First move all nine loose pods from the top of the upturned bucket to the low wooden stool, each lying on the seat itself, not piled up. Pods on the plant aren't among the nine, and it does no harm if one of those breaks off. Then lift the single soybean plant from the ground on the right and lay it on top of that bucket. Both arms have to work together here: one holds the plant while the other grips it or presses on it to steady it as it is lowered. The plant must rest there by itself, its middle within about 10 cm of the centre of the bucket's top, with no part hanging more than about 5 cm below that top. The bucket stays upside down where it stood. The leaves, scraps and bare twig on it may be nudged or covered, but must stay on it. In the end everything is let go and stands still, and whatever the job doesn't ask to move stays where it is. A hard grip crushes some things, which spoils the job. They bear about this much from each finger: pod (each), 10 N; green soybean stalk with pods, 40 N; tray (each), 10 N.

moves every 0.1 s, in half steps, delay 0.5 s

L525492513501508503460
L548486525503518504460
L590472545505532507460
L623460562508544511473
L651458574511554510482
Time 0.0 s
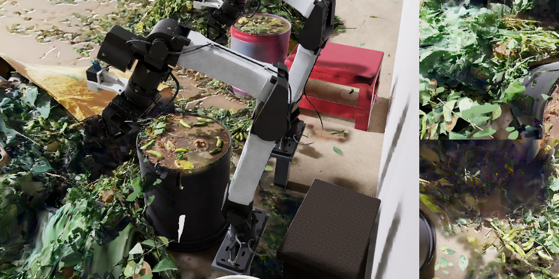C537 R505638573456588517536500593095 L455637447456588519537498593095

L661460575510558507495
L653468571509556505500
L641472562506548501500
L608474540506530501500
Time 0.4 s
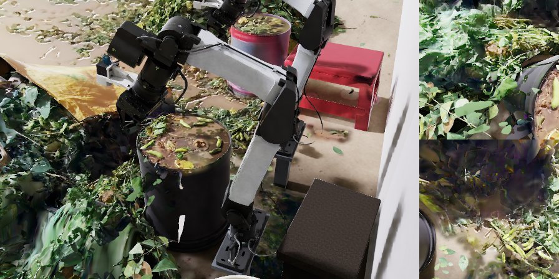C537 R505638573456588517536500593095 L464633452454585525547500588033

L576476524505516503500
L533486501
L509490491502490501500
L497492485502486501500
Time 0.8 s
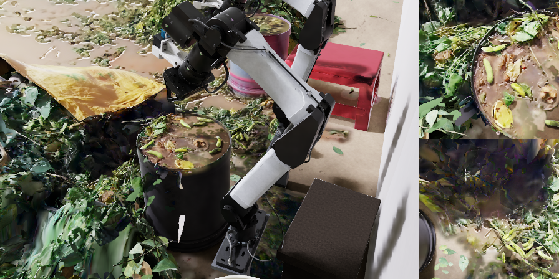C537 R505638573456588517536500593095 L486627465459580544573500568029

L498492486502490501500
L499492488502494501500
L501490489
L502492492
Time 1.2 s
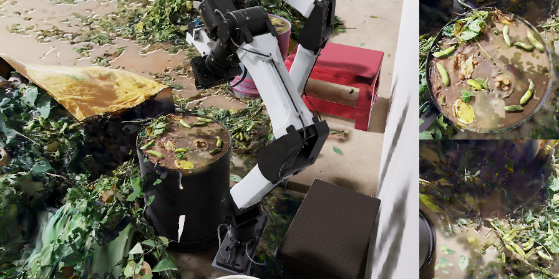C537 R505638573456588517536500593095 L499624471467579552584500554029

L503496495
hold
hold
hold
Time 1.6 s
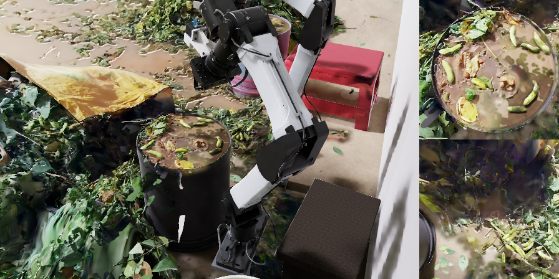C537 R505638573456588517536500593095 L499624470464579551582500558029

hold
L502514505493512501493
L504528509487526502493
L509554518476548503500
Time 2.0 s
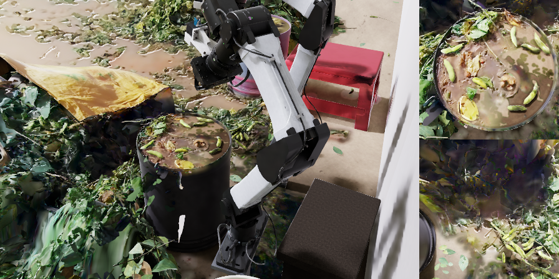C537 R505638573456588517536500593095 L499623469464578551581500559029

L512572524467566503500
L515580532463582506500
L516584538463590506500
L515588540463594506500
L515588540463596506500
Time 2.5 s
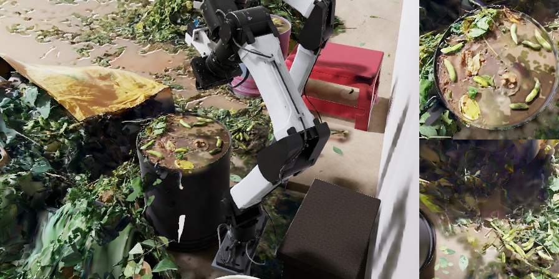C537 R505638573456588517536499593095 L499625469465580549584503555023

L515586540465598507500
L519586537465598507500
L520588535464598504500
L517588532463596506500
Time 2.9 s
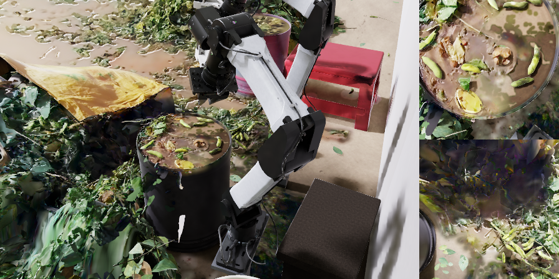C537 R505638573456588517536499593095 L501639472482590539598512517023

L513586527463592506500
L511586522463590506500
L510574516468576506500
L508562511473566504500
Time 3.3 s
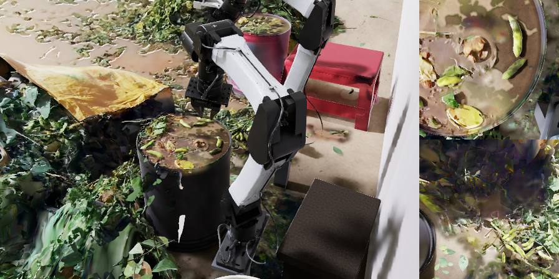C537 R505638573456588517536499593095 L502651477495596526596512476023

L505538503483544502500
L504524497489526499500
L505516491492514498500
L507514490491510495500
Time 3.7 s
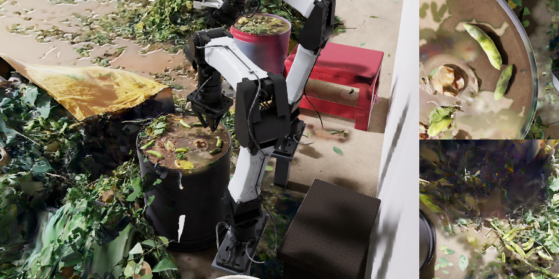C537 R505638573456588517536499593095 L504664482500600509576506436023

L508514489491508495500
L510514489491506495500
L510512489491504495500
L508508493494504495500
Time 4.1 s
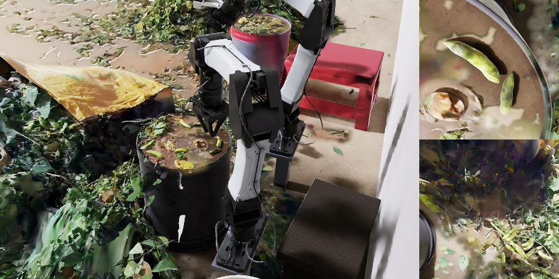C537 R505638573456588517536499593095 L503668484498600503562503421023

L505504494
L505502494
L505500494
L505500496
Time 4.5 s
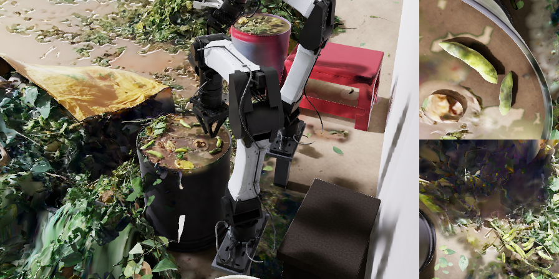C537 R505638573456588517536499593095 L504669484498600501560502420023

hold
hold
hold
hold
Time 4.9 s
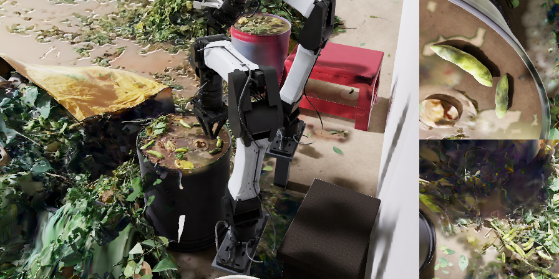C537 R505638573456588517536499593095 L504670483499600499558500419023

hold
hold
L499520502504500502500
L498540504505500503500
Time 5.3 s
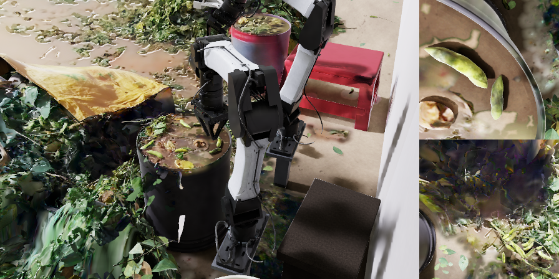C537 R505638573456588517536499593095 L505670483500600499558499419023

L498548504507498504500
L495540513511498506500
L493528519512498506500
L492524516511498506500
L492518516511498506500
